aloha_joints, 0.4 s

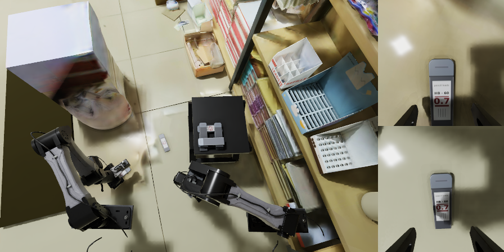R joints 67 160 67 4 0 114, 113 -30 60, -1 -1 -100, -73 -68 1, 69. L joints 32 173 45 41 16 79, 177 379 28, 17 -21 -96, -75 -66 1, 70. Camera 72 8 1158, 33 0 -94, 2 -100 0
[0.560, 3.020, 0.788, 0.714, 0.274, 1.382, 0.76, 1.176, 2.792, 1.162, 0.062, -0.001, 1.985, 0.75]

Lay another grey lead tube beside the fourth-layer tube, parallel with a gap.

[0.566, 3.075, 0.819, 0.759, 0.269, 1.376, 0.76, 1.176, 2.792, 1.162, 0.062, -0.001, 1.985, 0.76]
